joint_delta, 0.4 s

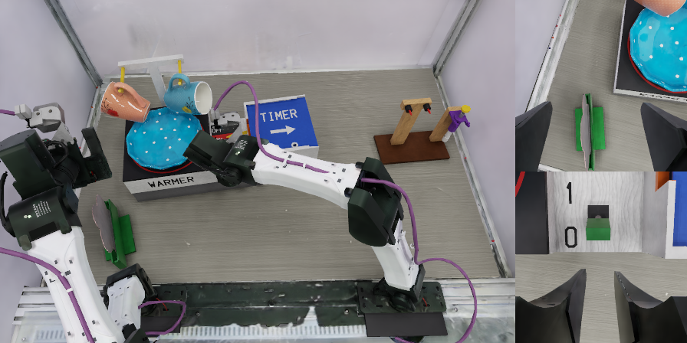R joints 63 118 107 -51 36 46, 288 86 147, 69 7 -72, 13 -99 3, 26. L joints 25 46 68 -53 9 6, 216 387 304, 84 23 -50, 25 -97 -1, 87. Camera -193 7 938, 51 2 -86, -1 -100 -3

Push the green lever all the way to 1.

R482507476558482481474 L500500500500500500501
